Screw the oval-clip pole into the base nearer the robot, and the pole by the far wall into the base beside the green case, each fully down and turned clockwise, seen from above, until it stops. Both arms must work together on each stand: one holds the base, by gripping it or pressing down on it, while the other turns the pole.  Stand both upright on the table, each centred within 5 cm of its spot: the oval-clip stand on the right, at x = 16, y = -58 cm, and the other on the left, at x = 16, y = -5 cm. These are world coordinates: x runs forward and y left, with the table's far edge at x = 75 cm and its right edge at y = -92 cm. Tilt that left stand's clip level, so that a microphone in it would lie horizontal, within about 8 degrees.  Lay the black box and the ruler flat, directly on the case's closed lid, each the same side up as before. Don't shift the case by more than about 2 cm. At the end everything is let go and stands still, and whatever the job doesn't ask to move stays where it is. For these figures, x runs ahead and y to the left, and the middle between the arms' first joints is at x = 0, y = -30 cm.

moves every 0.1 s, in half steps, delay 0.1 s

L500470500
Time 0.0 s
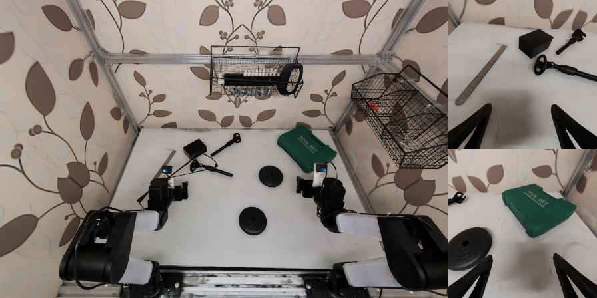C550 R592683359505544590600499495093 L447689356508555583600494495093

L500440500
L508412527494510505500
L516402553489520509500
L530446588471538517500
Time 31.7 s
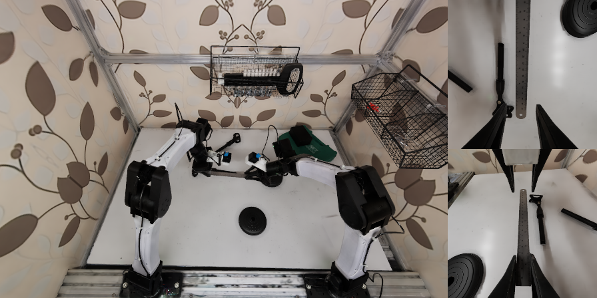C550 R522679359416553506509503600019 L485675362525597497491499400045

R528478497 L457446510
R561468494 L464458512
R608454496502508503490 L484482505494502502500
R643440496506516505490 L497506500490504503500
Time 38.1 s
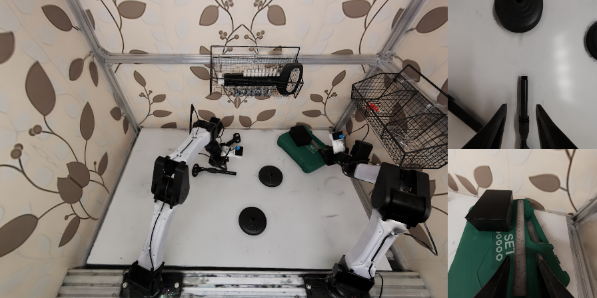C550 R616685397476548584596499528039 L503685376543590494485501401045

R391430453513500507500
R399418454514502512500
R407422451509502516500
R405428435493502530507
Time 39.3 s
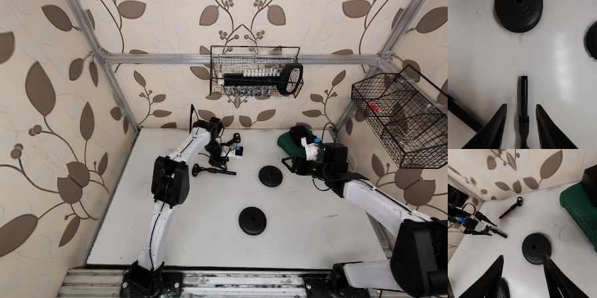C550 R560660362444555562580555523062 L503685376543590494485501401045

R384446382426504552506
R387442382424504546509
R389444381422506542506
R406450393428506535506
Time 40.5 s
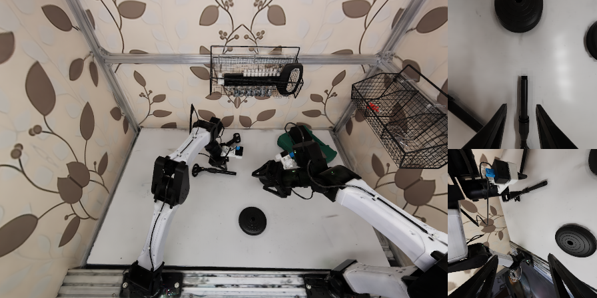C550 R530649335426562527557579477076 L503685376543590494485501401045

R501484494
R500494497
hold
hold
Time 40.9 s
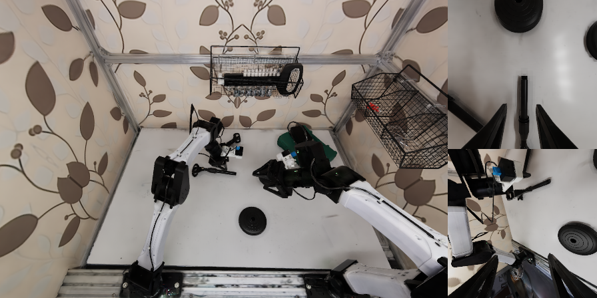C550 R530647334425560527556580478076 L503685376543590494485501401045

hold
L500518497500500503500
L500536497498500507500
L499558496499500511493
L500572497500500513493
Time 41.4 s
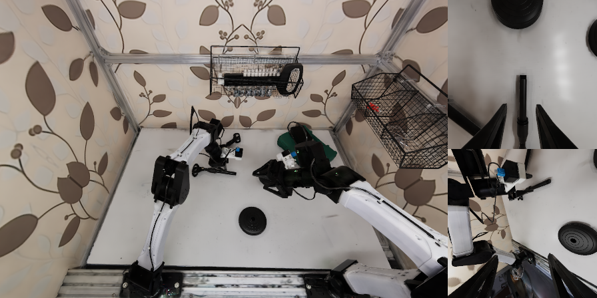C550 R530646334425560527556580478076 L503688375541591494485500401043

L502580496499500511495
L503574500499498506500
L502564506
L502560506
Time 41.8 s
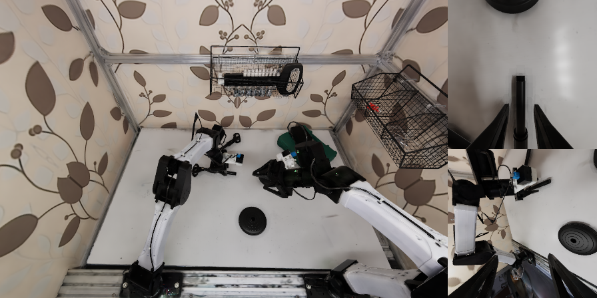C550 R530646334425560527556580478076 L503697374538592494484500401039

L502546506
L501536504
L500530500
L498528497495498504500
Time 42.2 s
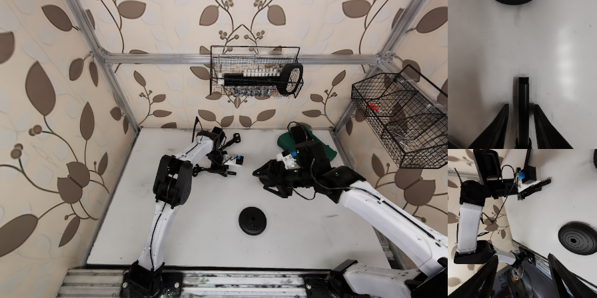C550 R530646334425560527556580478076 L503699376538592496484502401039

L498530494494498505461
L498526494495498504461
L498522497495500504483
L498522497497500502484
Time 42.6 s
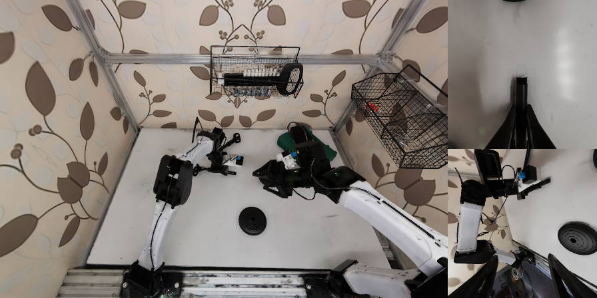C550 R530647334425560527556580478076 L503700375538592494485500401016

L498520497497500502484
L498520497
L498520497
L498520497
L498520497
L498520497
L498520497
L498520497
L498520497
L498520497
L498520497
L498520497
L498520497
L498520497
L496498491
L492474486
L487440477494492505490
L484408469495486506490
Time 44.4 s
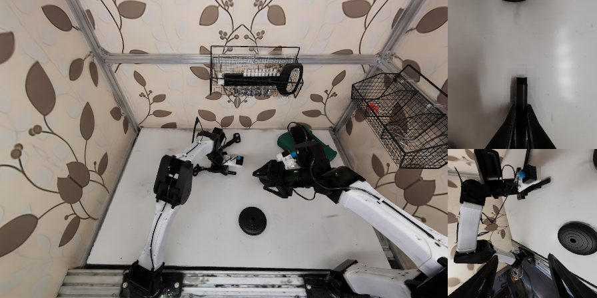C550 R530647334425560527556580478076 L503700375538592494486500401016

L479398463491472512490
L482388463491460512490
L491388474496452511490
L493394480497448510490
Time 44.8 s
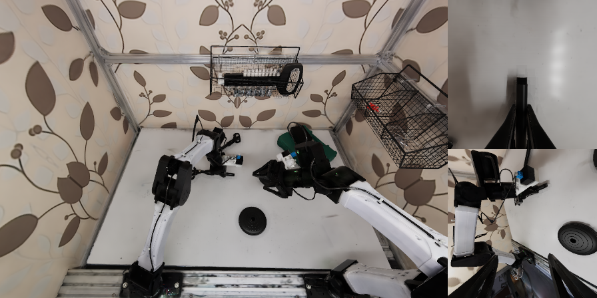C550 R530647334425560527556580478076 L500695370531595492502491400016

L491406479497432515490
L488414474493416518490
L488418471496404521490
L488416474499396521490
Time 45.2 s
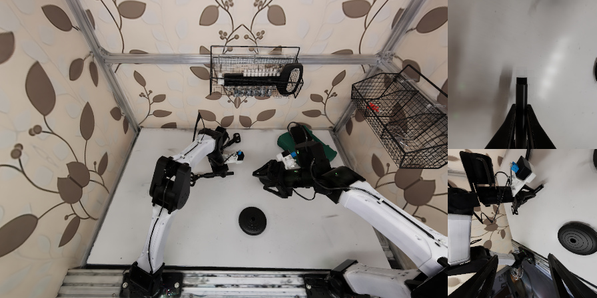C550 R530647334425560527556580478076 L499692366522597494537486408016

L486418478503392520490
L484420482506388518490
L483424481511386517490
L483424481512384516490
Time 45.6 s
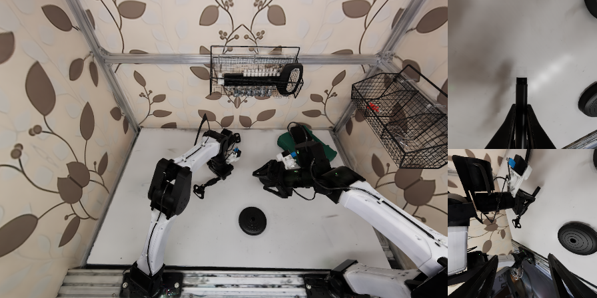C550 R530647334425560527556580478076 L498690362509600499579492439016

L483424481510384507490
L485424481506384498490
L481424479501384492490
L486424478499386486490
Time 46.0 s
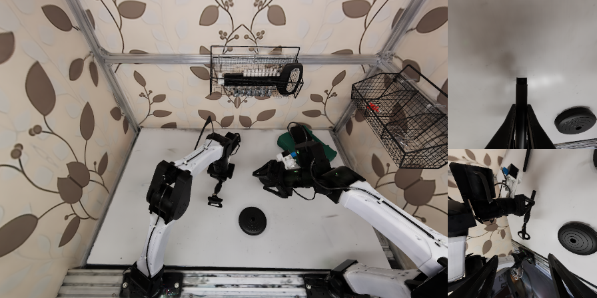C550 R530647334425560527556580478076 L497688358503600500599497488016

L487426473495386484490
L488426471491386482490
L488426474489386483490
L487428473487386483490
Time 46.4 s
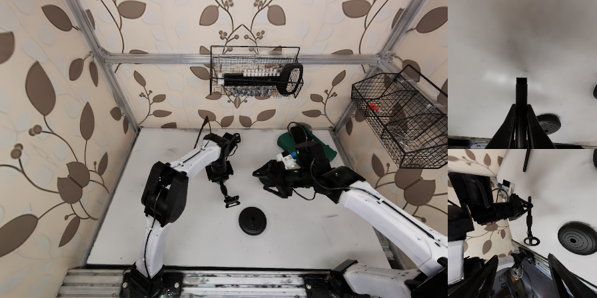C550 R530647334425560527556580478076 L496686354507600497591495540016

L487430470485386484490
L487430467482386486490
L490430470483398488490
L492432473486412488490
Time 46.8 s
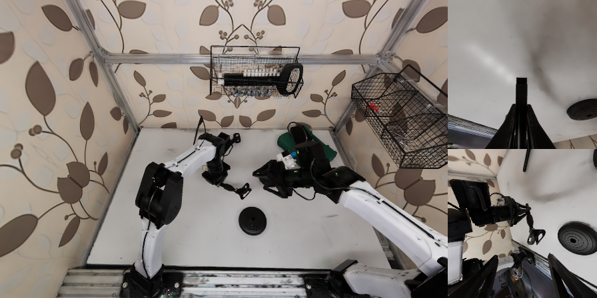C550 R530647334425560527556580478076 L495684350512599492558499581016

L491436479491440489490
L493440485498462491490
L494440489501480492490
L494442492504488492490
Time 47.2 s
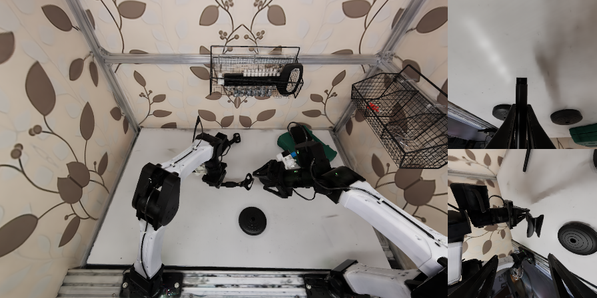C550 R530647334425560527556580478076 L494684348515598490537504593016

R486510505 L494442492506494491490
R473520511 L494442492507496492490
R452536519 L495446494505496494490
R437552526498500497500 L496460495505498496490
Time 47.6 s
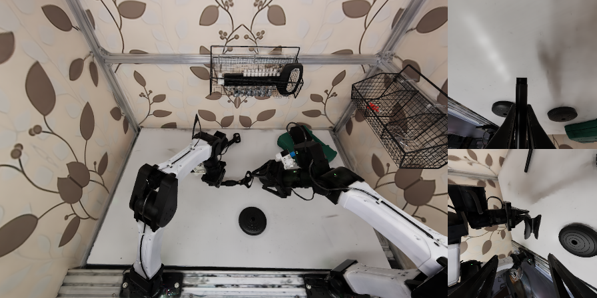C550 R527648334424559527556580480076 L494679348518598492535502594016

R439556529 L498480497
R446548529 L501492502
R467528523498506501500 L502498506
R482514516 L502498506
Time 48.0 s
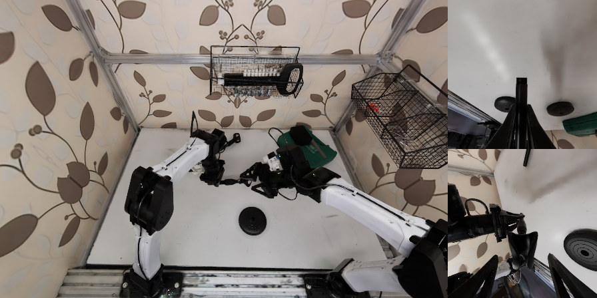C550 R519655337425561526558579480076 L493677347518598492534502594016

R490510510 L502498506
R493510508 L502498506
R495514504 L502496506
R494514502 L502498506
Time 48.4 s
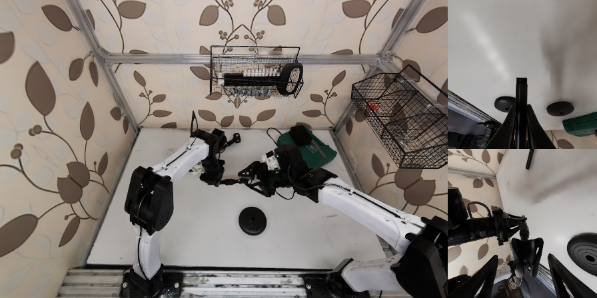C550 R519654338425560528557580481076 L493676347518598492534501594016

R496514501 L501500504
R497510500
R497504500
hold
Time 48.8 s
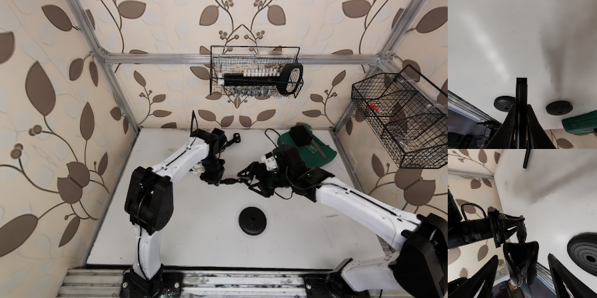C550 R518656339425561527557579478076 L494676347518598493534501594016

hold
hold
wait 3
R496506505501498502476
R493512510502496506476
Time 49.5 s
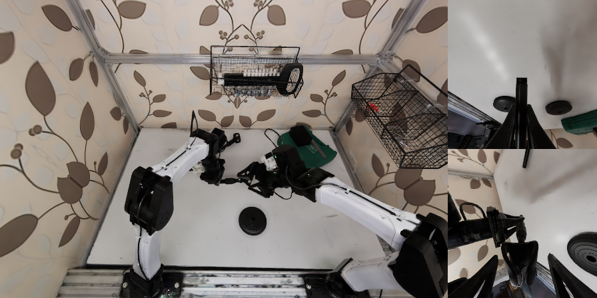C550 R518656339425561527557579478065 L494676348519598493534500594016

R494510509502496506487
R496506505
R497498500501496504460
R499494498501498504460
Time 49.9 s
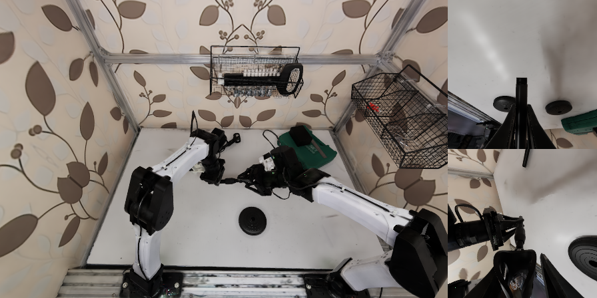C550 R516658340424559527556580479033 L494676348519598493534500594016

R500498497500498503468
R503500498498498501472
R502500496498498501472
R502500496498498501472
